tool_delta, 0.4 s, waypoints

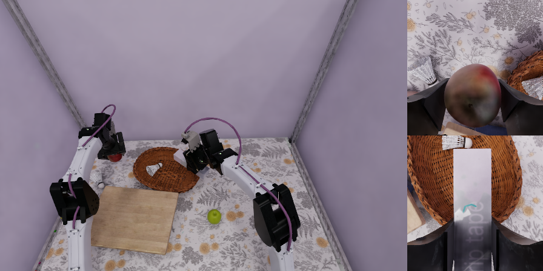R -64 716 542, -66 59 47, 61 5 79, 42. L -432 750 623, -17 86 49, 95 2 31, 65. Camera 885, -1 71 71, 100 1 0

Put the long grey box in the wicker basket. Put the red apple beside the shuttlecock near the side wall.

R556495593474506512458 L493477558498499501459
